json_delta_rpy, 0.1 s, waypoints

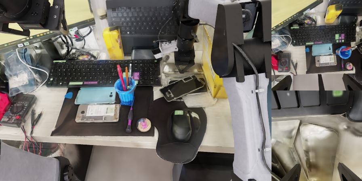R 474 -99 32, 8 0 -100, 100 0 8, 66. L 278 252 303, 47 -1 -88, 0 -100 2, 92. Camera -80 1 530, 64 10 -77, 9 -99 -5

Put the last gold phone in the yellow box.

{"right": {"position": {"x": 3.4, "y": 0.3, "z": -15.8}, "rotation": {"roll": -0.1, "pitch": -0.5, "yaw": 0.5}, "grip": 0.73}, "left": {"position": {"x": -0.1, "y": 0.0, "z": 0.1}}}
